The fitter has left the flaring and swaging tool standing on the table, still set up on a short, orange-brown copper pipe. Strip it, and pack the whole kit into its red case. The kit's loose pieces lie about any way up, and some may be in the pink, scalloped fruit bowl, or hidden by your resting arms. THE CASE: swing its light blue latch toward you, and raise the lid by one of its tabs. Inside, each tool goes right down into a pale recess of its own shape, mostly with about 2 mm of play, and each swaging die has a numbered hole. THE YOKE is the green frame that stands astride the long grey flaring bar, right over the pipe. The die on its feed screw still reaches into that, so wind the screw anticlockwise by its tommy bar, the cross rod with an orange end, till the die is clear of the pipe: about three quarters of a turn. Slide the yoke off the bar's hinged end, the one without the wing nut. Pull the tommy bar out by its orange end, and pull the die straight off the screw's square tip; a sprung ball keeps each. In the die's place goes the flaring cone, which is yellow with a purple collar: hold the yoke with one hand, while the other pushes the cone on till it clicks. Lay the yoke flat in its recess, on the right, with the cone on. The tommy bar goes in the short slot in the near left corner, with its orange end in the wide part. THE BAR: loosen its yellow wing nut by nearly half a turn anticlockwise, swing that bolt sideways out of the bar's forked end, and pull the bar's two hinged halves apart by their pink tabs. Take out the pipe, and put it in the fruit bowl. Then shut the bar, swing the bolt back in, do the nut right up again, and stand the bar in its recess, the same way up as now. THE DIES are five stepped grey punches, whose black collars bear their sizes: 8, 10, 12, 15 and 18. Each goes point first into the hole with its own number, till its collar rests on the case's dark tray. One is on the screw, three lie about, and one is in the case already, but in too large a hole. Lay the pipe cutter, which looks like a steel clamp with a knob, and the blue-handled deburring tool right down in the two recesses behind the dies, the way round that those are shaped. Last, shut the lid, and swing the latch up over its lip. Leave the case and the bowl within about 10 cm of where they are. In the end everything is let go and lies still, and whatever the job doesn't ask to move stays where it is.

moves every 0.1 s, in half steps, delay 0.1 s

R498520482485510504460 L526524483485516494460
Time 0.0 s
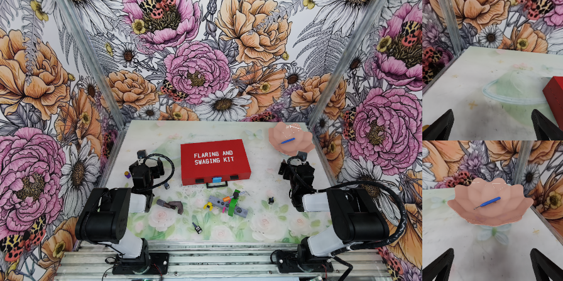C550 R601695384524532592597495476092 L430693384480528594598502520092

R496540461471518509460 L552548464467530488460
R480524449466524512472 L583542439458548481460
R464496448470528517491 L603528423456558477460
R456476449474530519495 L617520409455568473464
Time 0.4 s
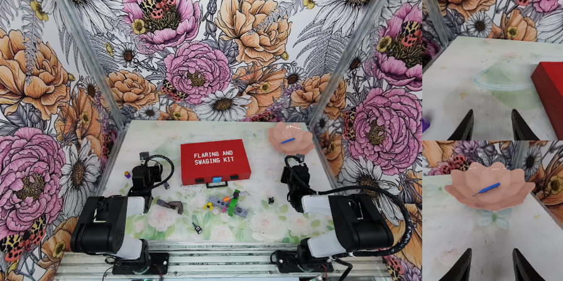C550 R598699379526544586596495473047 L436695380494538592600498507034

R458476447474534519500 L626524398449574470483
R463486437467536520500 L635526391445580470500
R463492431464538520500 L641510391445584470500
R462486425464540520500 L643498391449586468500
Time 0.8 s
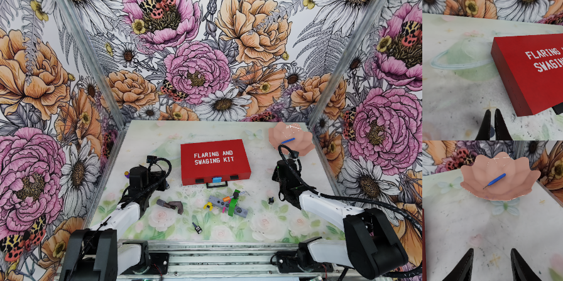C550 R586693375528556578594503465045 L453695368529553579596483476004

R460480423465540520500 L642492387451586468500
R457480417461542522500 L637488397455582469500
R456484410457544521500 L633484408461578469500
R445484403451546525500 L634496433469568474500
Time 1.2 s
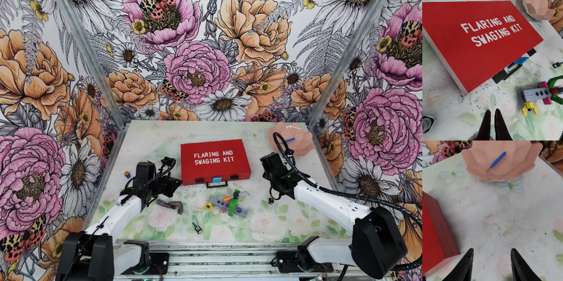C550 R574687367527570565588510453045 L474693355564560548576462447004

R432478394446548528500 L637506449476558477500
R416470388442552532500 L623530464484540482500
R405466381438554535500 L607540482490522485500
R401464376436556535500 L578546491493510489500
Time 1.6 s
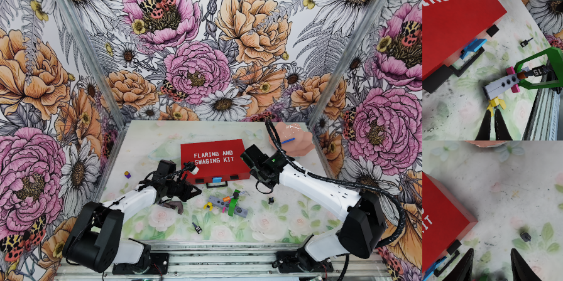C550 R556680358522587544576514436045 L494698347578560518555448435004

R400462374433556537500 L555554490491504495500
R396460390440550535500 L528536497
R388458405446546536500 L516514504
R428494421455536521500 L507498507
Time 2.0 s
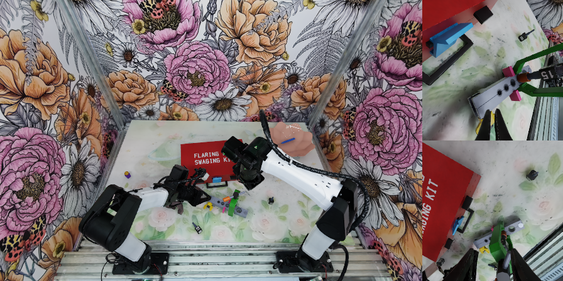C550 R535672346504598518557512419045 L502706345580559511551443436004

R470530430463526506500 L504498502
R506538446472518495500
R512524465481510492500
R508506479491506495500 L500504496
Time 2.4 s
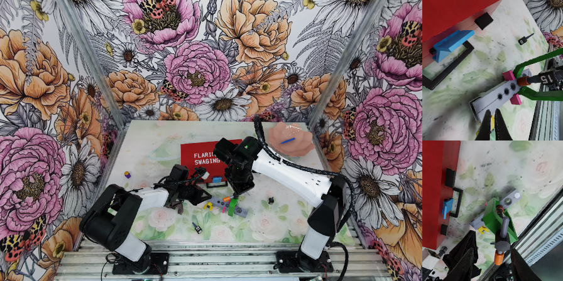C550 R527674339497600503546504411045 L503706346581558513551443435004

R508504485493504495500 L500504496
R510504485495502493500 L500504498
R512504487495502493500
R512504487495500493500
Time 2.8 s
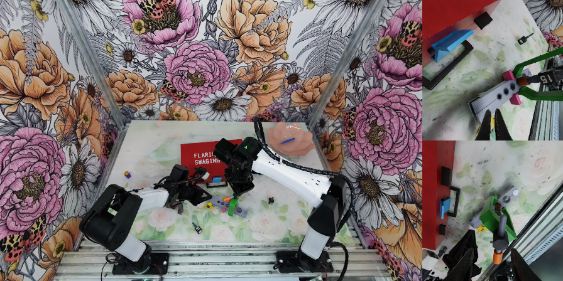C550 R527675338497600502545503411045 L503706346581558513551443435004

R511504489495500493500
R509502491497500494500
R507502493
R504502496
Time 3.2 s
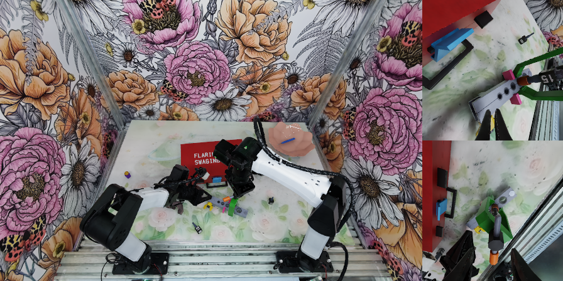C550 R528675337499600500545501410045 L503706345580558512551443436004

hold
R502502502
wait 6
R498508500 L510512499
R496514498 L520520498
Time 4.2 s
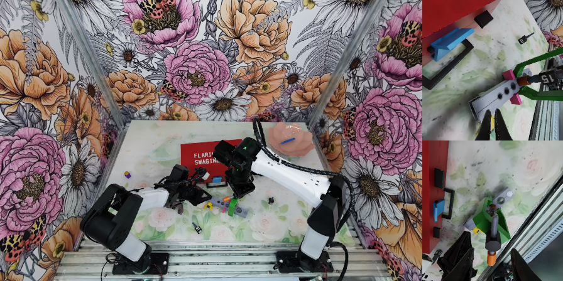C550 R528675336500600499545499410045 L503706345580558512551443436004

R494518497502502500500 L524526499
R490510501 L518518504
R489510505506502505500 L509512509
R491510507506502505500 L503514508
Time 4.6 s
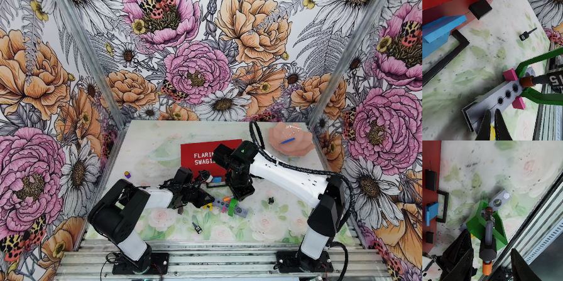C550 R528678335502600498544497410045 L507710344581558510550442435004

R491514507506500505500 L499520506
R491510507506500505500 L496526502
R489510507505500507500 L494532499
R489508507505500507500 L491536495495496506500
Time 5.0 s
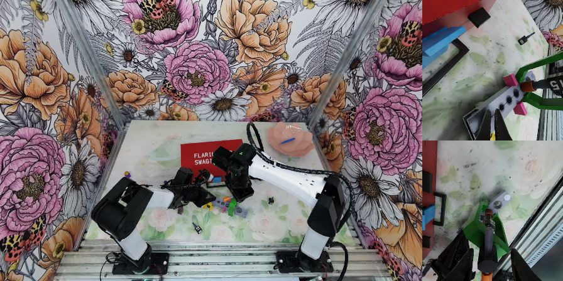C550 R529682335503600498544496410045 L508710346583555512548443433004

R489506507505500507500 L489538493493496507500
R489498507505500507500 L485538490491496509500
R491494507505500507500 L485538490491494511500
R491492505505500507500 L483538488488494513500
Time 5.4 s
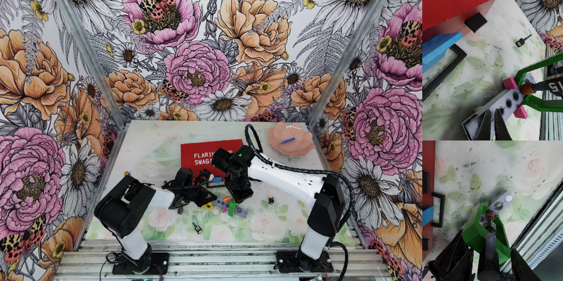C550 R528684335503600498544497410045 L509710347584552513545443431004

R493492505505500507500 L481538488488494513500
R494492503505500507500 L481538488488494513500
R494490503504500504500 L481538488488494513500
R496490502 L481538488488494513500
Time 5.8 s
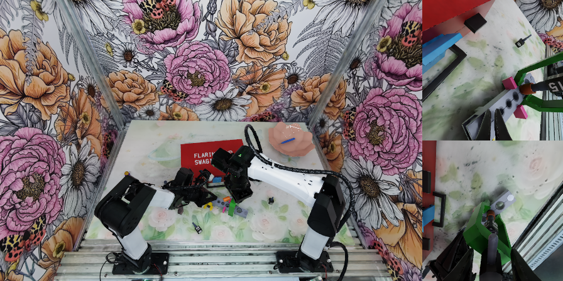C550 R528684336502600498544498410045 L509710347585552513545444431004

R498488502 L483538488488494513500
R498488502 L481538488486494515500
R498490502 L481538488486494515500
R498492502 L483538488488494515500
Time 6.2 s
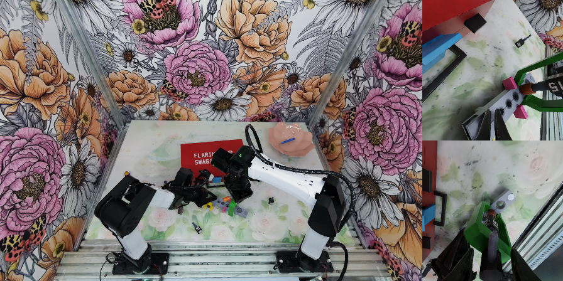C550 R528684336501600499544498410045 L509710347585552513545444431004

R498494502 L483536490488494513500
R498496502 L483536490488494513500
L483536490488494513500
L483536490488494513500
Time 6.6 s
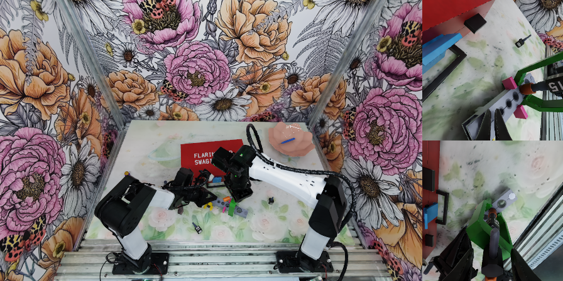C550 R527683336500600500544500410045 L509710347585552513545444431004

L481538488486494515500
L481538488486494515500
R500500500500500500468 L483538490488494515500
R500500500500500500468 L483536490488494513500
R500500500500500500484 L483536490488494513500
